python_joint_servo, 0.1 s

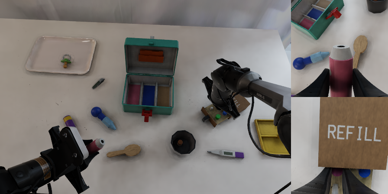R joints 11 113 -68 -18 46 87, 366 -232 35, 14 -21 -97, -85 -53 0, 14. L joints -48 37 -13 3 23 14, 157 160 143, 54 -47 -70, -80 -54 -25, 29. Camera 6 10 693, 50 2 -87, 5 -100 1
right.servo_j([0.191, 1.968, -1.189, -0.307, 0.801, 1.525])
right.gripper.move(0.014)
left.servo_j([-0.835, 0.640, -0.231, 0.045, 0.400, 0.247])
left.gripper.move(0.029)

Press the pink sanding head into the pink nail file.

right.servo_j([0.204, 1.920, -1.219, -0.287, 0.880, 1.507])
right.gripper.move(0.000)
left.gripper.move(0.000)
